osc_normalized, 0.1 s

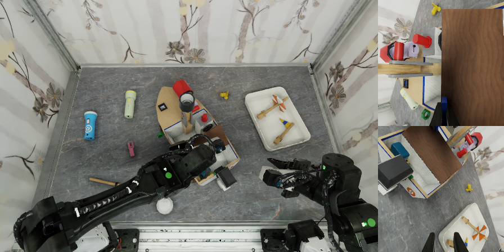R 194 -200 223, 61 53 -59, 77 -24 59, 22. L 279 35 169, 74 -14 -66, -66 -37 -66, 7. Camera 2 36 858, 45 0 -89, 0 -100 0

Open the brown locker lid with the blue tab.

[0.000, 0.000, 0.000, 0.000, 0.000, 0.000, 0.57, -0.002, -0.002, -0.002, 0.000, 0.000, 0.000, 1.00]
